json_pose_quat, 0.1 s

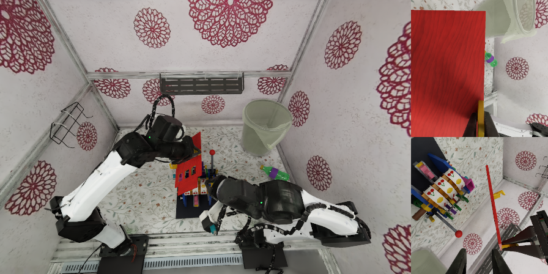R 113 -76 368, 58 54 -61, 20 64 75, 28. L 241 -31 383, 35 -66 -66, -2 -71 70, 6. Camera -116 -46 884, 65 -3 -76, -4 -100 0
{"right": {"position": [0.113, -0.076, 0.368], "rotation": [0.240, 0.213, 0.872, 0.369], "gripper": 0.028}, "left": {"position": [0.241, -0.031, 0.383], "rotation": [0.374, 0.910, 0.060, 0.168], "gripper": 0.006}}

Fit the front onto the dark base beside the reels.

{"right": {"position": [0.107, -0.064, 0.378], "rotation": [0.242, 0.163, 0.878, 0.380], "gripper": 0.027}, "left": {"position": [0.239, -0.032, 0.383], "rotation": [0.376, 0.910, 0.056, 0.166], "gripper": 0.000}}
